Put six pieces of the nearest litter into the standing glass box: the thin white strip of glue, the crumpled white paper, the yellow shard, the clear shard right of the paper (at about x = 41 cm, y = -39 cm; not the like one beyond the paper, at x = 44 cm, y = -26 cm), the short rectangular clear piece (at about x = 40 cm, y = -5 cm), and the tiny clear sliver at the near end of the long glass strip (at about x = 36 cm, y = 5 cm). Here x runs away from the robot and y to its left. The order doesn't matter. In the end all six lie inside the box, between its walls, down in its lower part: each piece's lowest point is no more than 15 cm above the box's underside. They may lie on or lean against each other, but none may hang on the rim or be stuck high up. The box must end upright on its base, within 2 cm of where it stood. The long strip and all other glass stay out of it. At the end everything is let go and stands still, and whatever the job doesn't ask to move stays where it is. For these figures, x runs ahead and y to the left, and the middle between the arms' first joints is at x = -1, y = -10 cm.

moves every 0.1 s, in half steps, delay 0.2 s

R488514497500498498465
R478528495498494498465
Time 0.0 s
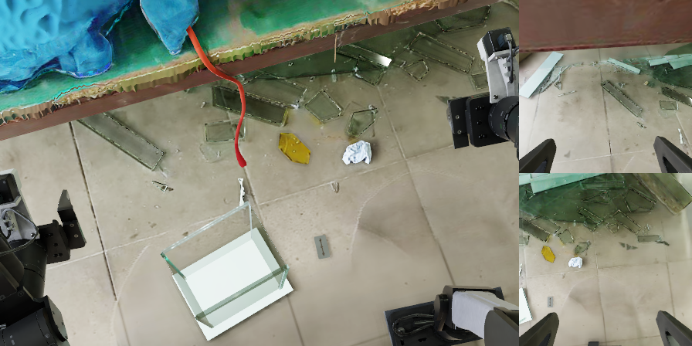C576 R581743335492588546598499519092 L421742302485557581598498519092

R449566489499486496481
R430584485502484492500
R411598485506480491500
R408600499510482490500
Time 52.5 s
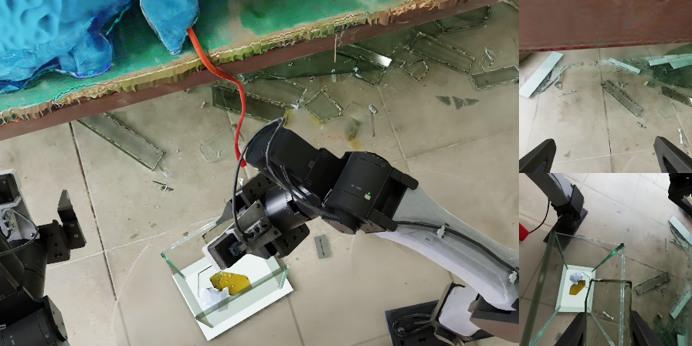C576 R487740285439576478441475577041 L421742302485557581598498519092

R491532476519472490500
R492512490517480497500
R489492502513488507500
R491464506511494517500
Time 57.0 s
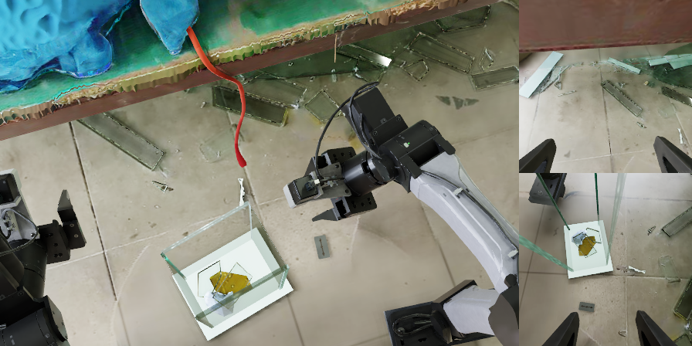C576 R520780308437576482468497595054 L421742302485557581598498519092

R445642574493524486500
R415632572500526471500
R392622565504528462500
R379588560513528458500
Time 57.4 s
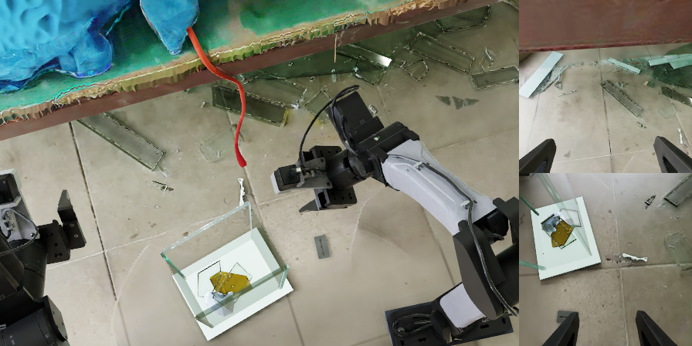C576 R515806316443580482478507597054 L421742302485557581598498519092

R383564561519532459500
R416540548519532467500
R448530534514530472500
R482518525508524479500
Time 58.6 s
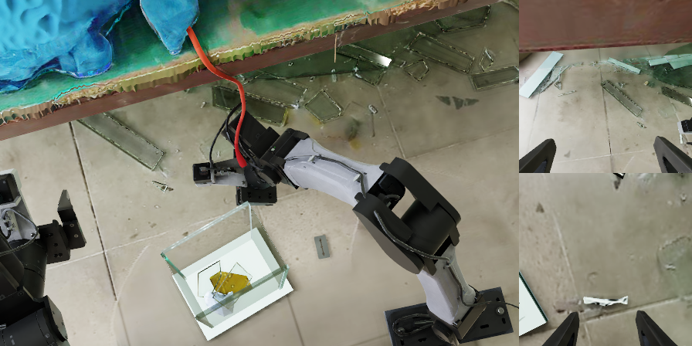C576 R492822325465594499495499600054 L421742302485557581598498519092

R503502497
hold
hold
hold
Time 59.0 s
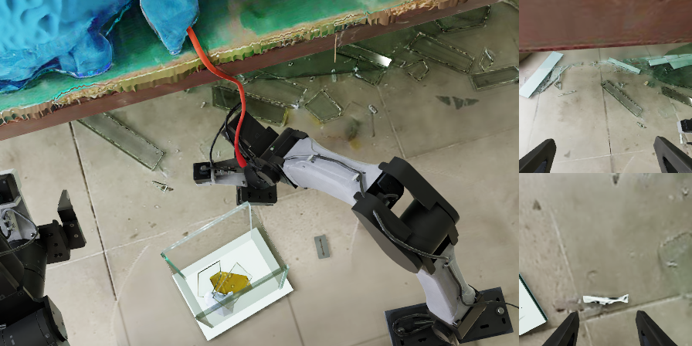C576 R493823325467594498496501600054 L421742302485557581598498519092

hold
R496512499500500500516
R495524497500500500516
R495536497500500500509
R493540496
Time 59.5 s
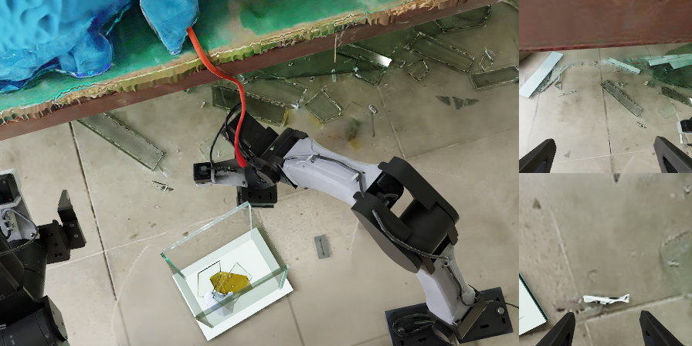C576 R493824324468595497496502600069 L421742302485557581598498519092

R491530502
R493522503503500505500
R496518501
R498518500
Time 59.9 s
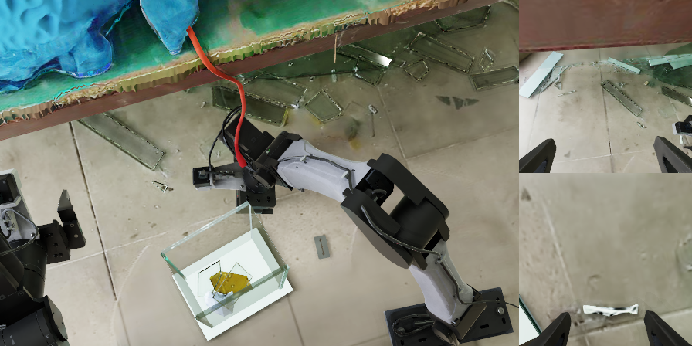C576 R492828324469595497496502600070 L421742302485557581598498519092

R500518498
R503518497
R503514495
R505514495
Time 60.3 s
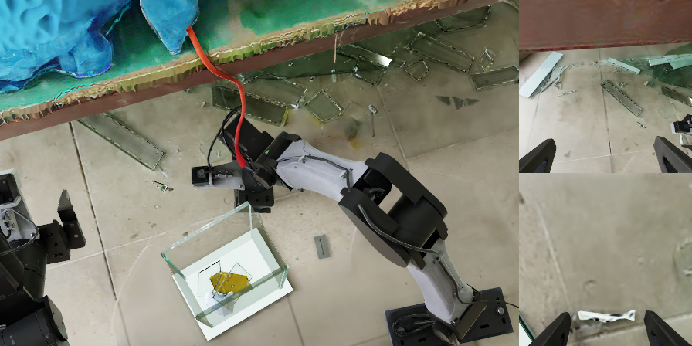C576 R491829324468595497496501600070 L421742302485557581598498519092

R505512495
R505512495
R503510497
R500506498
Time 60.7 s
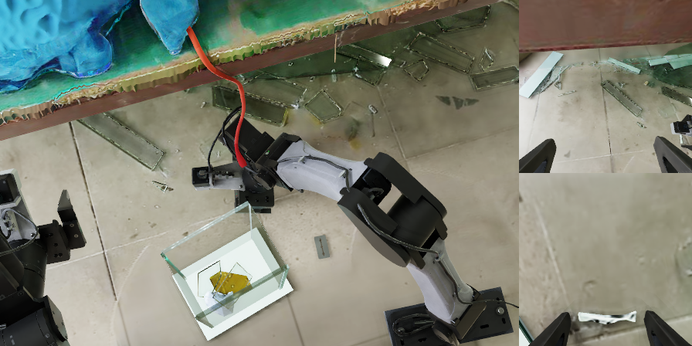C576 R492830324468595497496501600070 L421742302485557581598498519092

R503506497
R505504495
R505504495
R506504493
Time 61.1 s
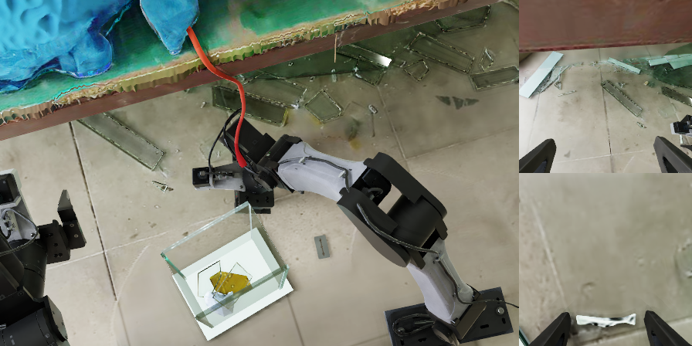C576 R491830325466594499496500600070 L421742302485557581598498519092

R506504493
R506504493
R506504493
R506504493
R506506493498500498495
R506506493498500498495
R505506495498500498494
R508506493498500498494
R507506495498500498494
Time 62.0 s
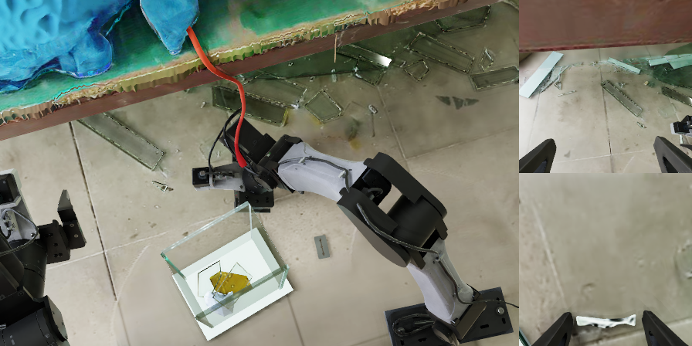C576 R491830324466594499496500600065 L421742302485557581598498519092

R507506495499500496494
R507506495499500496494
R509506496499500496494
R509506496499500496494
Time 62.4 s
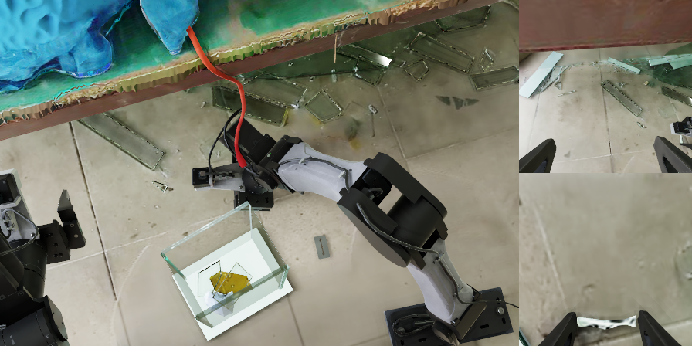C576 R491830324465594498496500600056 L421742302485557581598498519092

R509506496499500496494
R509506496499500496494
R509506496499500496495
R509506496499500496495
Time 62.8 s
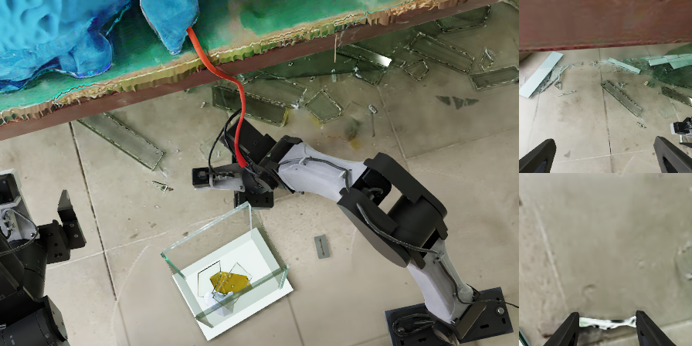C576 R491830324465594498496500600053 L421742302485557581598498519092

R509506496499500496507
R509506496
R511494496
R511480496
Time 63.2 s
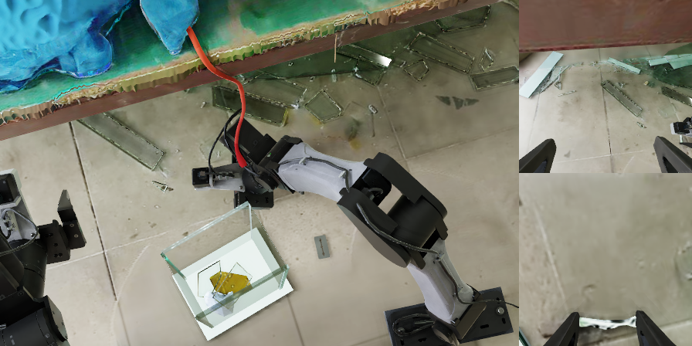C576 R491830324465594498496500600053 L421742302485557581598498519092

R531452498491506504500
R549422502481514514500
R577384496471528533500
R583346503466540552500
R568314496470548563500
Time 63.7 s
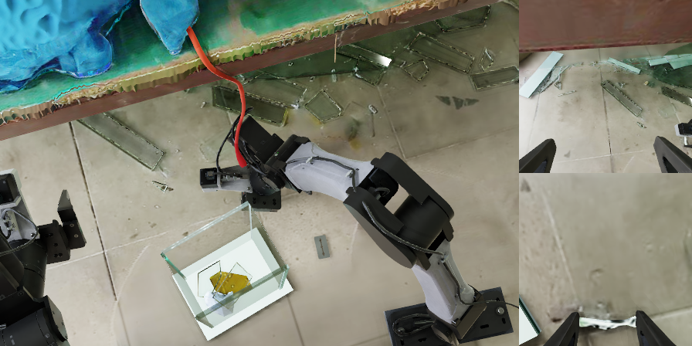C576 R499828323464593493502509600053 L421742302485557581598498519092

R548300488473550568500
R526296475477546561500
R516296465478544555500
R505296458480542547500
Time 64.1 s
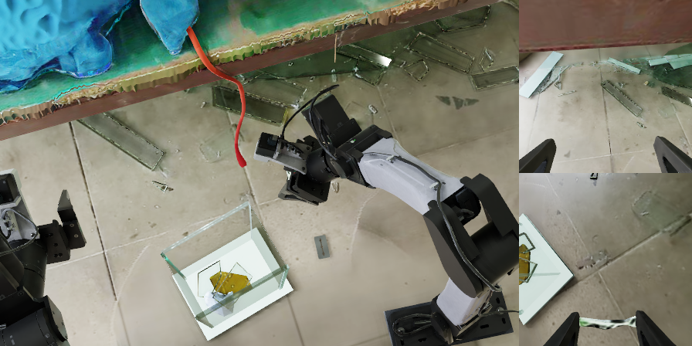C576 R513804323439579496527525593053 L421742302485557581598498519092

R504300452481540543500
R501306449480540537500
R495308446479538532500
R481304443479536530500
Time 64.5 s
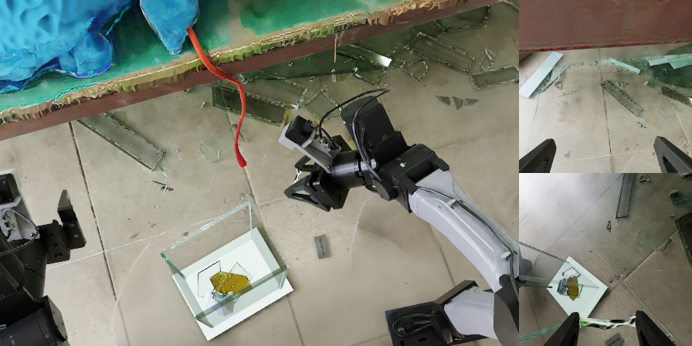C576 R515777317425566506540538584053 L421742302485557581598498519092

R473296443482536529500
R461312432481536523500
R452328426480538518500
R439362422476536509500
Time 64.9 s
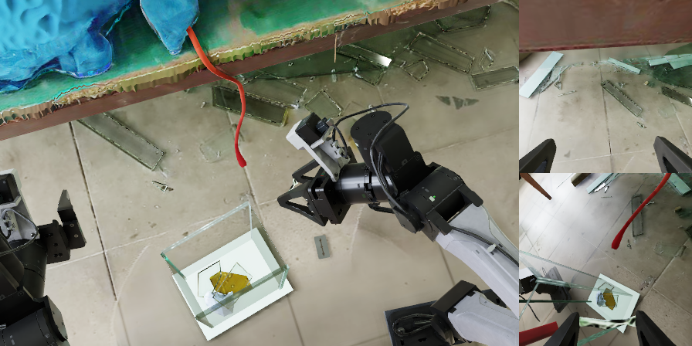C576 R509752306419558509545551573053 L421742302485557581598498519092

R434386427473536502500
R429434442467532491500
R429474450463528482500
R443512461465522472500
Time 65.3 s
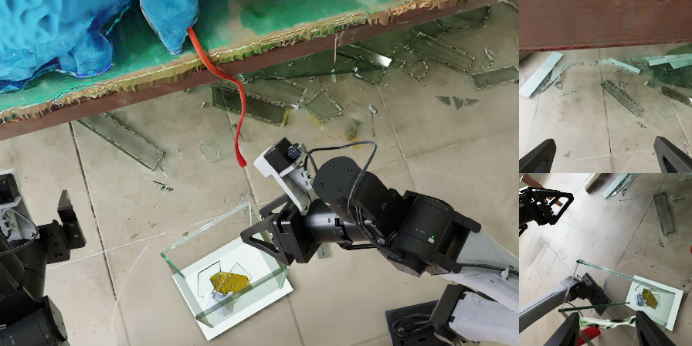C576 R494737288420560505550561562053 L421742302485557581598498519092

R455526464470516467500
R476538479478512459500
R490546492486506452500
R503536503496504452500
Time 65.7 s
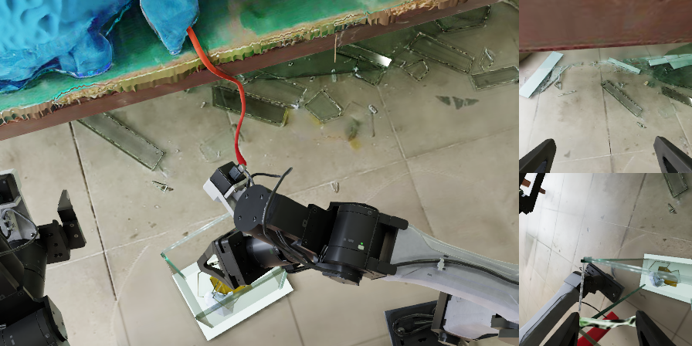C576 R483747281437577497567557547053 L421742302485557581598498519092

R513528507504502454500
R515512505507500469500
R515500505506500481500
R517488508506502491500
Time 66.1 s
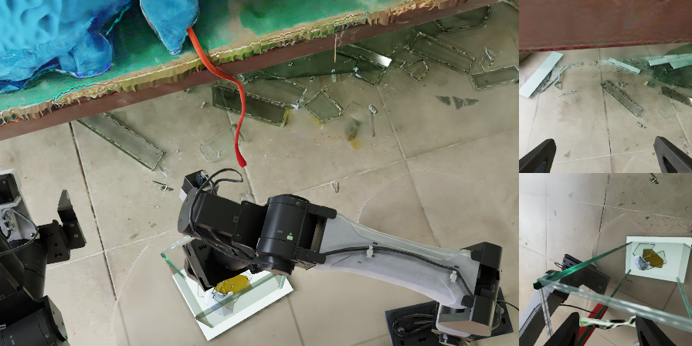C576 R480758281459591493580539545053 L421742302485557581598498519092

R509474508506502499500
R505468507507500504500
R501466506507500508500
R501468506507500508500
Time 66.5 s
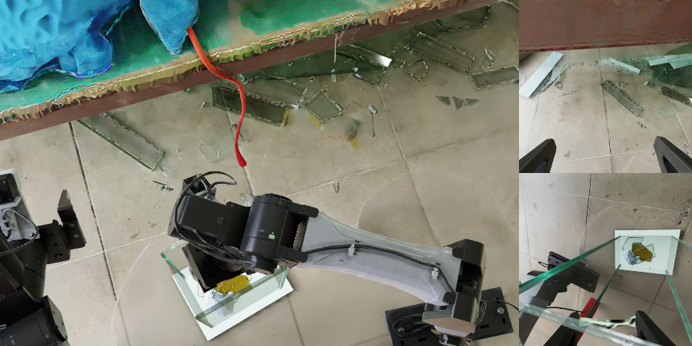C576 R482760281465594493583534544053 L421742302485557581598498519092

R501468506507500508500
R501470506507500508500
R501476504505500505500
R504484501
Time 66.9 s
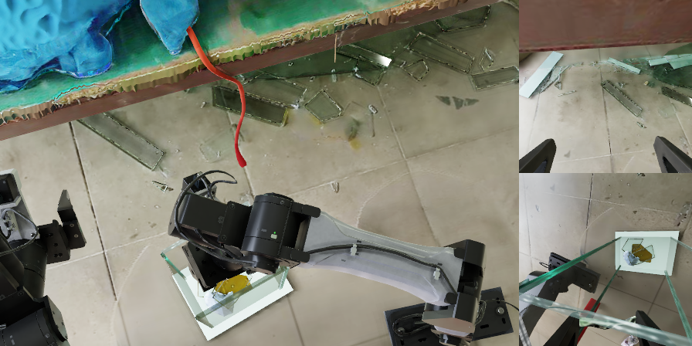C576 R482758282464593495583535545053 L421742302485557581598498519092

R504488499
R502492498
R502492498
R502492498
